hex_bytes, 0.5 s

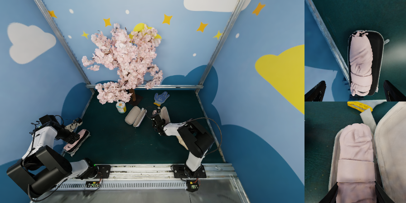R 61 775 414, -4 72 70, 100 1 5, 49. L -545 696 254, -19 95 25, 87 28 -42, 89. Camera 803, 1 78 63, 100 -2 0

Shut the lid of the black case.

8137FA8047FE817812627800800800800800800000
